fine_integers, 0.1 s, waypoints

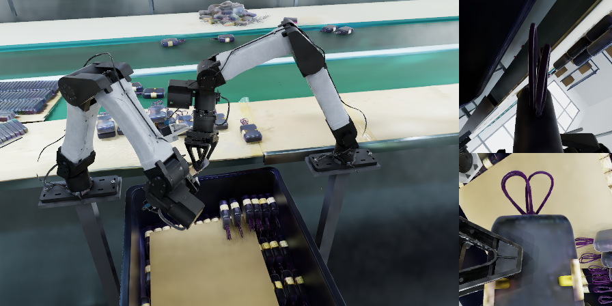R -27 53 83, -43 16 -89, 81 -37 -46, 60. L -45 88 63, 81 -42 -40, 58 52 63, 40. Camera -813 116 697, 79 -14 -60, -18 -98 0
-2669,5250,8304,-22909,-14883,3924,6033,-4502,8785,6337,11480,16226,1814,4048

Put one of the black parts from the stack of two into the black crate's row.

-2673,5055,8260,-22981,-14873,4019,4766,-4538,8762,6209,11455,16273,1766,3958
